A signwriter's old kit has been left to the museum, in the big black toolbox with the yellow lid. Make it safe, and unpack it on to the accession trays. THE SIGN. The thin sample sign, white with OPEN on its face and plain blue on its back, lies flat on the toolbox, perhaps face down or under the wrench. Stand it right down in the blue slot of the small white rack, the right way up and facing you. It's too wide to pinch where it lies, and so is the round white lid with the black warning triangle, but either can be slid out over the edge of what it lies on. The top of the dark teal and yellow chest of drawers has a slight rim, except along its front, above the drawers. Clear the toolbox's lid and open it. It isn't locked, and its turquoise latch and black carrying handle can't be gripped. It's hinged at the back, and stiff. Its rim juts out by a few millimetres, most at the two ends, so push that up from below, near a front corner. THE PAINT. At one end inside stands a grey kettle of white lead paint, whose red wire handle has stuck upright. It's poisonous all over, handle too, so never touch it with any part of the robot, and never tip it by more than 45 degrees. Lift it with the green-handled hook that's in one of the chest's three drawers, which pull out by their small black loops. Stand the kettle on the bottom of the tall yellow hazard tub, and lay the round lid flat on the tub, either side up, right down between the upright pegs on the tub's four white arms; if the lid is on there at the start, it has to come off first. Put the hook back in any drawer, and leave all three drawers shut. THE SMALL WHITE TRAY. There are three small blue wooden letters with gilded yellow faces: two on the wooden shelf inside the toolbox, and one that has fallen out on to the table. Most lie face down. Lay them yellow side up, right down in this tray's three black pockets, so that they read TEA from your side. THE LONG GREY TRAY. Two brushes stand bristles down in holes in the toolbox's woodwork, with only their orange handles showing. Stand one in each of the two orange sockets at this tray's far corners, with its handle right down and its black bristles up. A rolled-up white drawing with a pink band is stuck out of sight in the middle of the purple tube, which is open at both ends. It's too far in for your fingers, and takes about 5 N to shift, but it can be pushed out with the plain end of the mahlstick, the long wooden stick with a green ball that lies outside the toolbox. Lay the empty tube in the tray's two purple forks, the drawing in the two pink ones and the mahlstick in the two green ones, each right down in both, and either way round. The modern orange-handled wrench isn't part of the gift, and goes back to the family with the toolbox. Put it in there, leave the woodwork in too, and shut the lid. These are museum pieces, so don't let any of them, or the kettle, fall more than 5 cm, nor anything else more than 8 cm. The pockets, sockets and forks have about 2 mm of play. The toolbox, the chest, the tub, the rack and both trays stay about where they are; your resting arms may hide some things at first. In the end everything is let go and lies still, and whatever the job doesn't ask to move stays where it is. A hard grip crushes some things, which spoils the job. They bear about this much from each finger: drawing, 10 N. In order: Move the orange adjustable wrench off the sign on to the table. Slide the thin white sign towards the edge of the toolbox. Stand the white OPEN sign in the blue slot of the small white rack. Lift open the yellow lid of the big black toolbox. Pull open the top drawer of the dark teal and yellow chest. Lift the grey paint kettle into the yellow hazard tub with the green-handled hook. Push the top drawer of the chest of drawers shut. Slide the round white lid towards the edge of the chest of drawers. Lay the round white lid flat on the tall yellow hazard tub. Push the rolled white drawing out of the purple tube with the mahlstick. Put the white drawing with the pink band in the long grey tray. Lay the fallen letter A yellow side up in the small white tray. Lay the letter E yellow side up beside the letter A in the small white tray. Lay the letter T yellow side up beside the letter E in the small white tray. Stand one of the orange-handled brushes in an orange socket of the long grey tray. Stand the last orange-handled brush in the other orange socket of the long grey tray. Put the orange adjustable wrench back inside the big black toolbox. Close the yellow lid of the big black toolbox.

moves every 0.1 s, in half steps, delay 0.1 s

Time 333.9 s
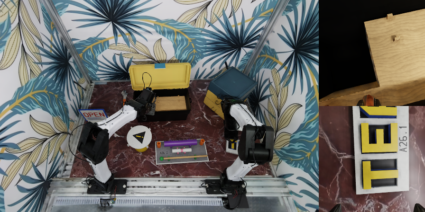C556 R596724346530593479474487404073 L479711389510581558598501482010

L498516488494500501491
L498516488
L498516488
L496516489
L496516489
L496516489
L496516489
L496516489
L496516489
L498516488
L498502490
L496492493496500503491
L496480493
L496470493
L497460495
L497450495
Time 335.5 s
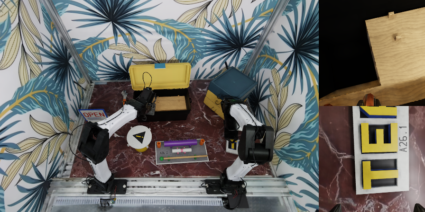C556 R596724346530593479474487404073 L478711389509582556598502482010

L497442495
L497432495
L497426495505500495491
L497422496507498495491
L498418500509498494491
